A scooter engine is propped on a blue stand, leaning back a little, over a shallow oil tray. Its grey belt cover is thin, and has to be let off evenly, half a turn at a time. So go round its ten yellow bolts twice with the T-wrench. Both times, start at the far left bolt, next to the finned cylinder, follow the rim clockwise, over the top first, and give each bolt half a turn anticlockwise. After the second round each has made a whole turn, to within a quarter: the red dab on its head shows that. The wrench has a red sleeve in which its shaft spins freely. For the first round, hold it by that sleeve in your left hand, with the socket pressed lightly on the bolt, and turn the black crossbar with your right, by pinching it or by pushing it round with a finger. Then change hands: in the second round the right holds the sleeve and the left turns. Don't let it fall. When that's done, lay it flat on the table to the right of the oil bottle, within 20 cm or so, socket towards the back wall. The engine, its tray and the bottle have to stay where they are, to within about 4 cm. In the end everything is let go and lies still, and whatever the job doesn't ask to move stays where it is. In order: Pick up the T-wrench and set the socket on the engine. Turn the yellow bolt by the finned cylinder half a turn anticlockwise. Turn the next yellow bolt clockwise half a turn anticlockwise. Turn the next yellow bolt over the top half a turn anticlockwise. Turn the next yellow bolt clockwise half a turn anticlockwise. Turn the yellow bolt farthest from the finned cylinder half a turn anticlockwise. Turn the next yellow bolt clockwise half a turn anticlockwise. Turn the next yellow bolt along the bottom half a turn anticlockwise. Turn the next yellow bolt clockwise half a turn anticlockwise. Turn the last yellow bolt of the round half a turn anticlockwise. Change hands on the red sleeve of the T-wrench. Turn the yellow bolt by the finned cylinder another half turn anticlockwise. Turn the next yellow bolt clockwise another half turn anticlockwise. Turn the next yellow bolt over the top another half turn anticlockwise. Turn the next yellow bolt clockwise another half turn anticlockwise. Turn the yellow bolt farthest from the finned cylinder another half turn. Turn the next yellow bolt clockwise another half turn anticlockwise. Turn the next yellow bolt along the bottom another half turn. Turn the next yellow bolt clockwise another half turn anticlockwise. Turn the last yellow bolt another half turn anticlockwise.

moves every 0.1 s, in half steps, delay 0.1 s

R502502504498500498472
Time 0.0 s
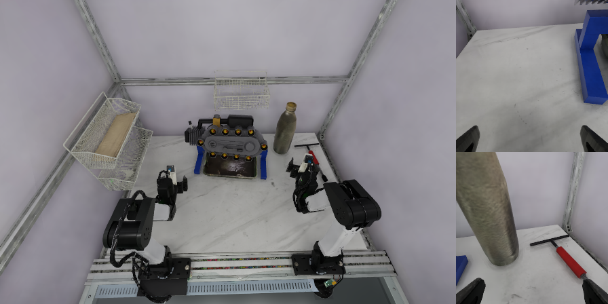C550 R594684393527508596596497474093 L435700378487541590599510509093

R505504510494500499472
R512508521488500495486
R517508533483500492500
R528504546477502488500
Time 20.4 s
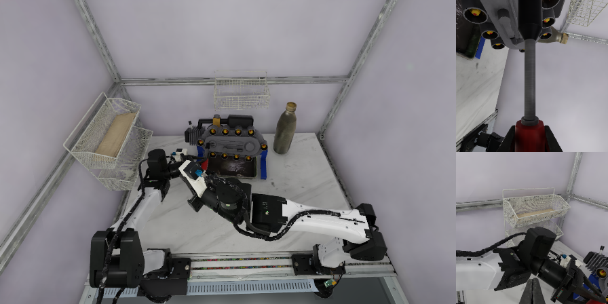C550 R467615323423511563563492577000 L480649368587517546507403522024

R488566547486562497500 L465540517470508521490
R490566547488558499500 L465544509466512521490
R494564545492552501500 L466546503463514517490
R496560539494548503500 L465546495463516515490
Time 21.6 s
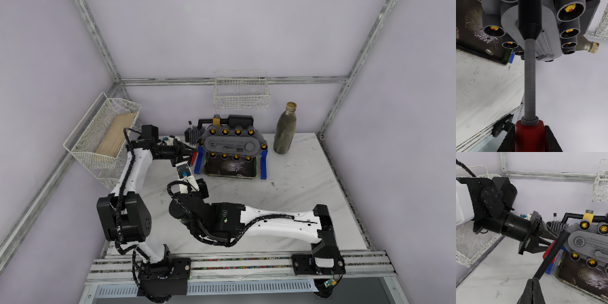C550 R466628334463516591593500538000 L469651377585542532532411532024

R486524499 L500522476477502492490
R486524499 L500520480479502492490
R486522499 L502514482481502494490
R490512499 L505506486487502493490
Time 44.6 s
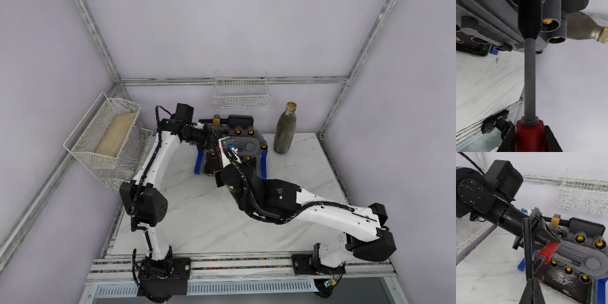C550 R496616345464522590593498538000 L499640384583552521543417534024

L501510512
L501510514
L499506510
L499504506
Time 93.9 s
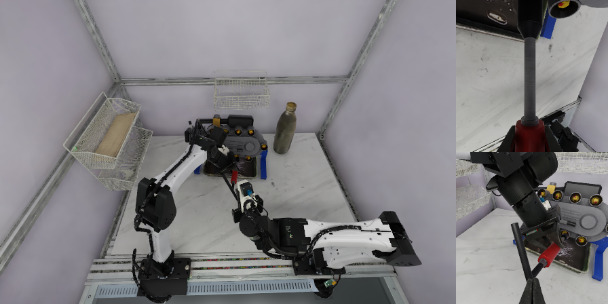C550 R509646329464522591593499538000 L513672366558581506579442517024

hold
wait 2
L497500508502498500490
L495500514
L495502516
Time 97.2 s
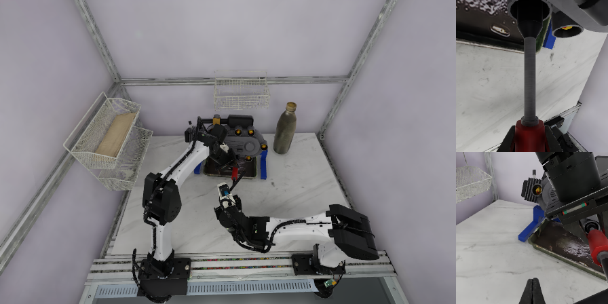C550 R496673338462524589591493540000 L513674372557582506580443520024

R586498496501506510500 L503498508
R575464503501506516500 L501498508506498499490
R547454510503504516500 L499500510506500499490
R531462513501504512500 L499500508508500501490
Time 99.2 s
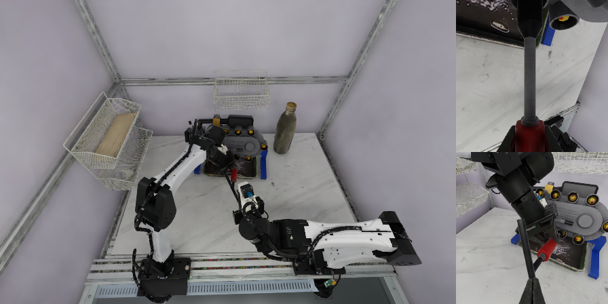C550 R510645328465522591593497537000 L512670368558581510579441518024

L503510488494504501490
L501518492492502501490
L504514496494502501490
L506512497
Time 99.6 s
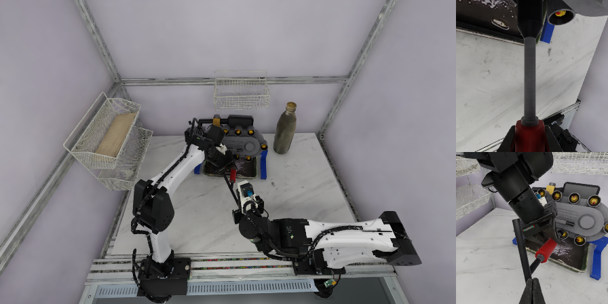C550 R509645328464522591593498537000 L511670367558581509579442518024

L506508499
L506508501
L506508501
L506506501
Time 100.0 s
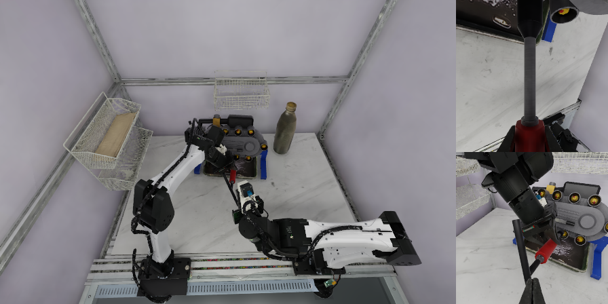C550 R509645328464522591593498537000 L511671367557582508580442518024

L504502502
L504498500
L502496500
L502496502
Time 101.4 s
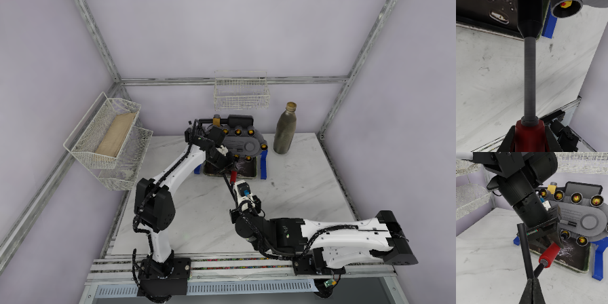C550 R505646329465523591593497537000 L512672365560580503579441516024

R431498510 L415478492503498486490
R440496507 L406478503503492486490
R466494503 L434488506499492492490
R484492501 L467500507498494496490
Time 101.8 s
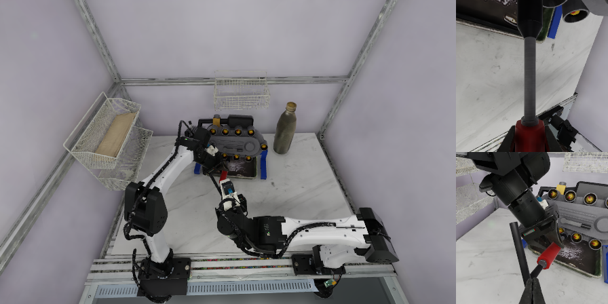C550 R495647331465523591593498536000 L499670367564577507574436519024

R496496500 L490504505496496500490
R498496500 L495506509496496500490
R498496500 L497504508
L497504506
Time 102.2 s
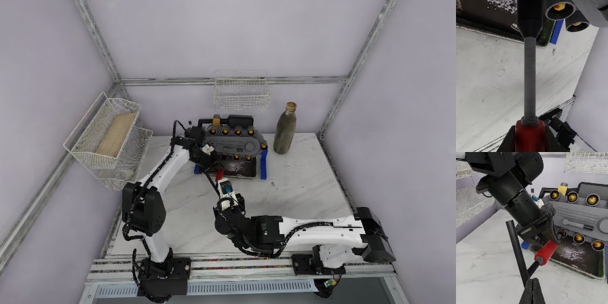C550 R495646331465522591593498536000 L497671368564577508574436520024

L498502504
hold
hold
hold
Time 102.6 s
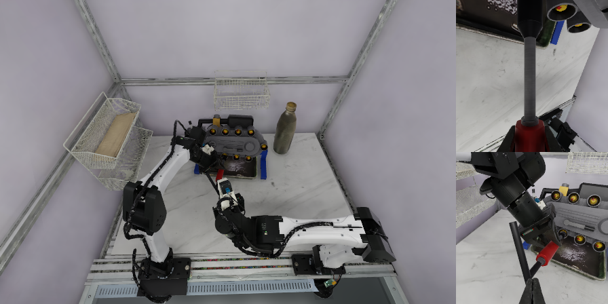C550 R494646331464522591593498537000 L498671368564577508574436520024

hold
hold
hold
hold
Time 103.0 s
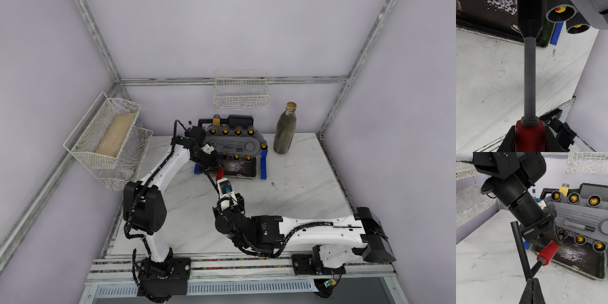C550 R494646331464522591593498537000 L498671369564577508574436521024

hold
hold
L496502504
L495502511500498502490
L495504514
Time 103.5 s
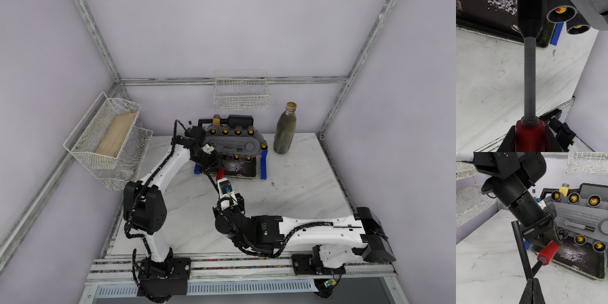C550 R494646331464522591593498537000 L498671369564577508574436521024

L495506514
L497508512
L497508512498498502490
L497504508
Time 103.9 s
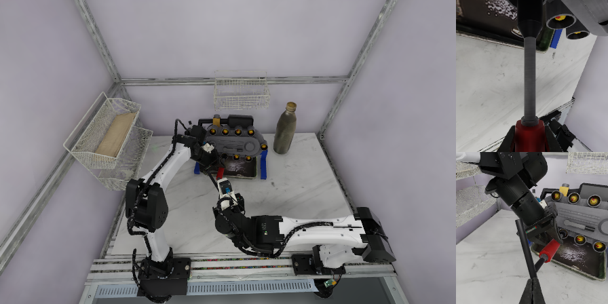C550 R494646331464522591593498537000 L498672371564577508574436522024

L497502506
L494502501
L494502501
L494502501
L494502501
L494500501
L496502500
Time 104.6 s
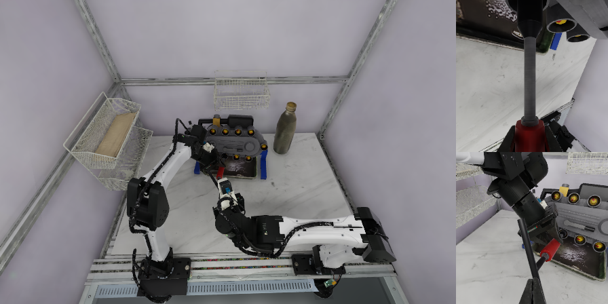C550 R494646331464522591593498537000 L498672372564577508574437522024

hold
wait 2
R519496526 L501506514
R539488555 L506510526
R523494576 L505512534504498502490
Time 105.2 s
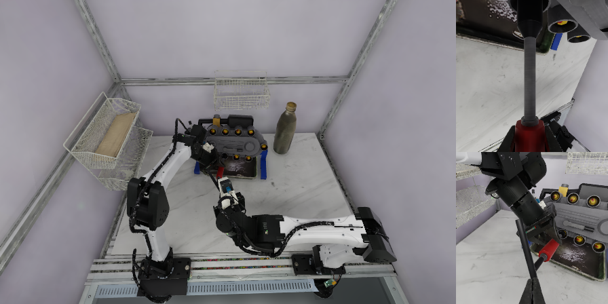C550 R496646333465522591593498536000 L498672372563577507574437523024

R491502579 L504508540510498501490
R456518572500490498500 L501506534512498501490
R440528570500490496500 L501506534512498501490
R426514549500490498500 L501508534512498501490
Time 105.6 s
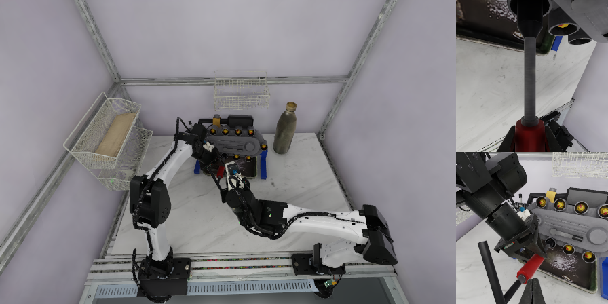C550 R499647349468523592594497534000 L498673373563577506574437524024

R416490526502490504500 L501508534512498501490
R404490503503492506500 L501508534512498501490
R397504493503494506500 L501508534512498501490
R402540479 L501508534512498501490
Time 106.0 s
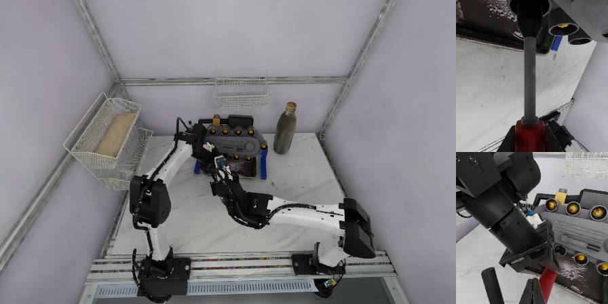C550 R489647353466523591594497535000 L498673373563577506574437524024

R413566470 L503506534512498501490
R436586460 L503506534512496501490
R454598456 L503506534512496501490
R490606455 L503506534510496501490
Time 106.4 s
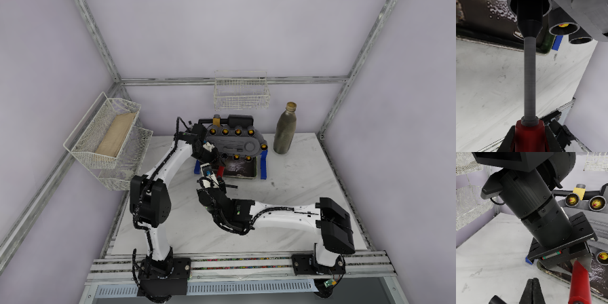C550 R478653349464521591593498537000 L498673373563577506575438523024

R518622456 L503506534510496501490
R549620461495502490500 L505506534510496499490
R571600469497504490500 L505506534512494499490
R595552489500506496500 L504504526510496499490
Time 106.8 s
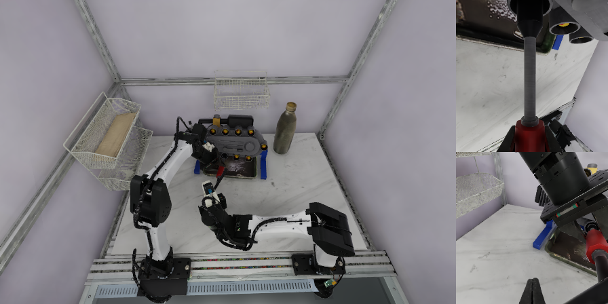C550 R480668340461522589591498541000 L498673373563578505575438523024

R604512498500508502500 L504502518508496499490
R589474508503508506500 L502504518508496499490
R570456516503508508500 L502504518508498499490
R546464518502506504500 L502506518510498501490
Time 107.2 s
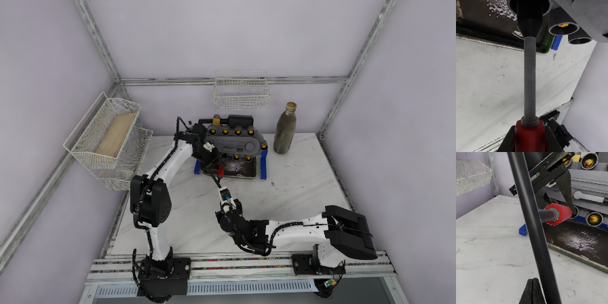C550 R495671338462523589592497540000 L498673373564577505574437525024

R532478519 L500506518510500501490
R511498491 L499506512510500501490
R499512464 L499506506508502501490
R502494436500506498500 L497502494508502501490
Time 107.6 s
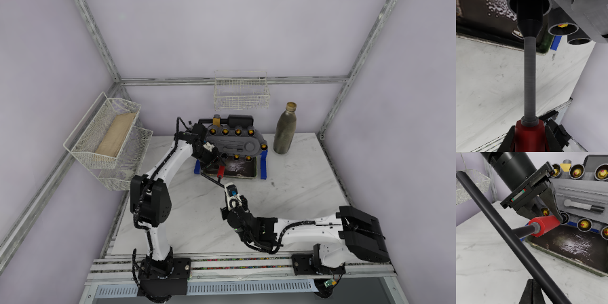C550 R499667338462522590592498539000 L498672373564577505573437525024

R508474413 L496498480506502501490
R503424444500506500500 L495494470506504501490
R496378480502510502500 L494488460506504501490
R489372515502510502500 L494484460506504501490
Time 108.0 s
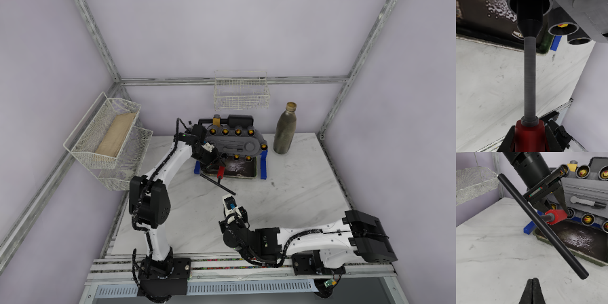C550 R496658327460522589591500541000 L498673373564576507573436524024

R488394525501508494500 L493480463
R498452520501506488500 L495480468
R501488510501504486500 L497484470
R500516500501500484500 L497484470
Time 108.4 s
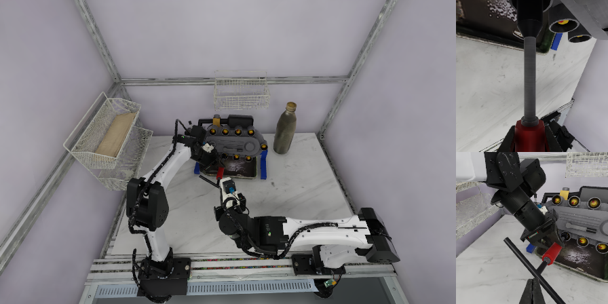C550 R495643330463520591593503538000 L498673372564577508574436523024

R498516500499500488500 L497484470
R496512500499500490500 L497484470
R494510499499500492500 L500484474
R494506499 L502490480
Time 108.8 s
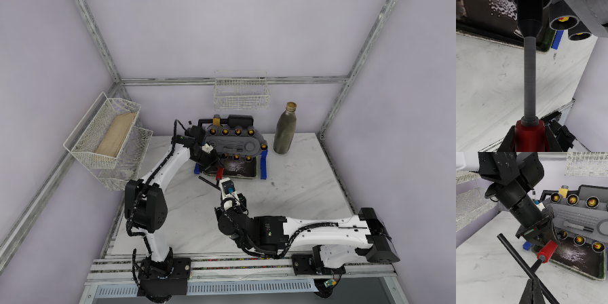C550 R496644330463522590593499538000 L497671370563577509574436522024

R492502499 L503500488
R494502501 L503506492
L504506496
L504504498
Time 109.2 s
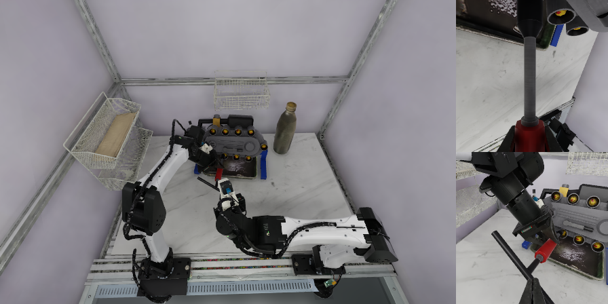C550 R495645330464523590593497538000 L496670369563577509574436521024

L504504500
L504504500
L504502500
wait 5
R484498501 L499494492501504492490
R468498505502500502500 L498486480501508486490
R443500509 L474480480502506476490
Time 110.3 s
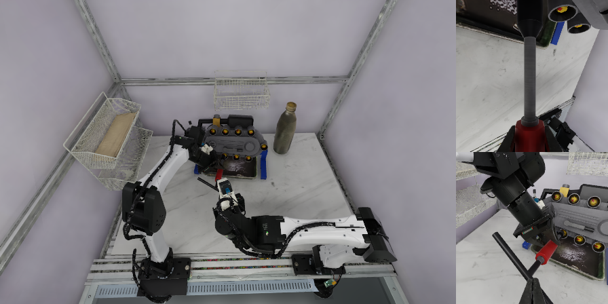C550 R494645330464522590593497538000 L497671368564576507574436521024

R429504513 L449466487503502468490
R431500514504500504500 L420462503505490467490
R445498513 L411466514505484469490
R471494509 L441482515502488482490
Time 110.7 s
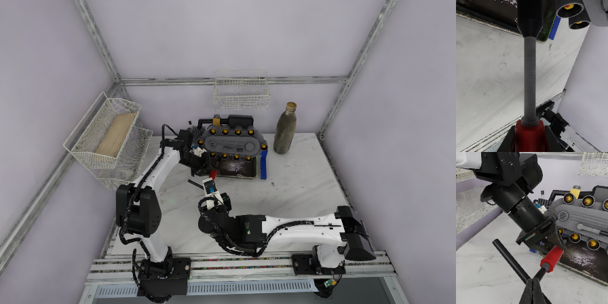C550 R482647332464522591592496538000 L486670367573567508564427526024

R486488505 L473492517501494490490
R498490504 L495494514502498496490
R500492504 L500498518500498498490
R500494504 L499498516
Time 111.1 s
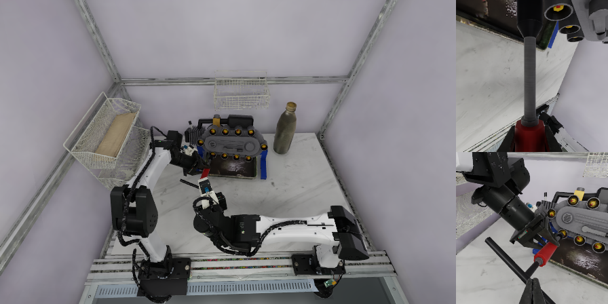C550 R480646332463521591592497538000 L482670369574566511561426529024

R500494504 L499496516
R500496504 L499492514
R500496502 L499488512
L499490512
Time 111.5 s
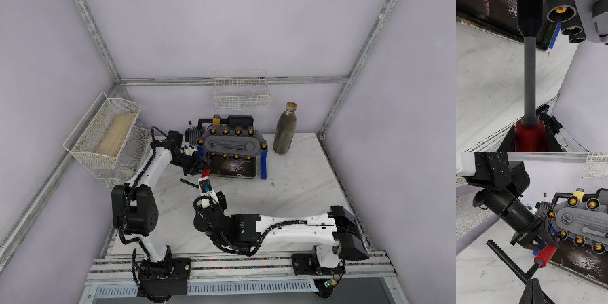C550 R480646332464520591593497538000 L482671369574566511561426529024

L499490512
L501492510
L500496504
hold
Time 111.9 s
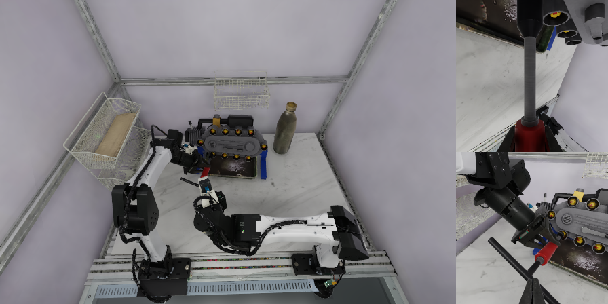C550 R480646332464520591593497538000 L482670371574566512561426528024

hold
hold
L504500504
L505502508
L503502512
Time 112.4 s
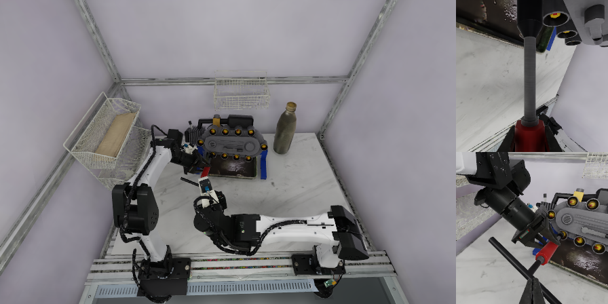C550 R480645332463520591593498538000 L482670371575566512561426529024

L501502514
L501500514
L501502512
L501500508
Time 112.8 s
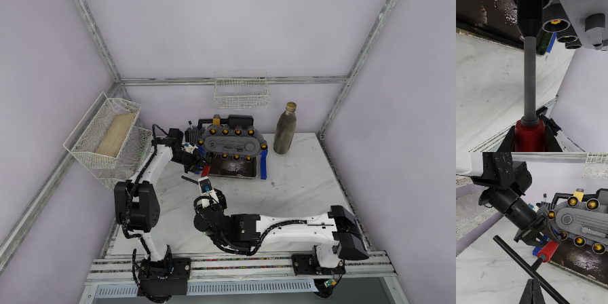C550 R480645332463520591593498538000 L482671373575566511561426529024

L500500504
L500498504
L500498502
L500498502
L500498502
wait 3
R515546489 L501502506500500500490
R528592477 L503506510
